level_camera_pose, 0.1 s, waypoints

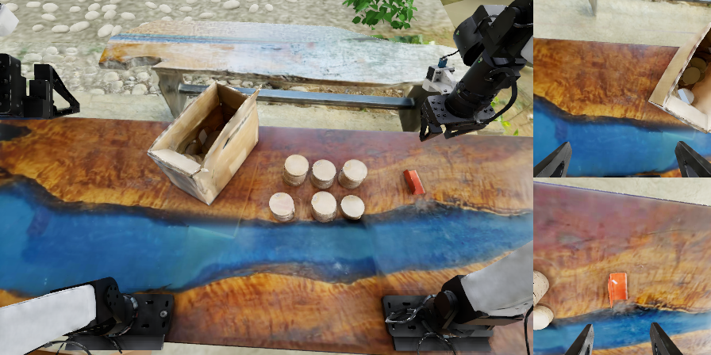R 365 439 329, 9 100 2, 99 -9 6, 50. L -325 280 257, 2 89 45, 100 -3 0, 95. Camera 580, 1 89 46, 100 -1 0
R591610332509600502599491506050 L419570314502589545600497500095

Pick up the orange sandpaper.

R590617331511599496599489505040
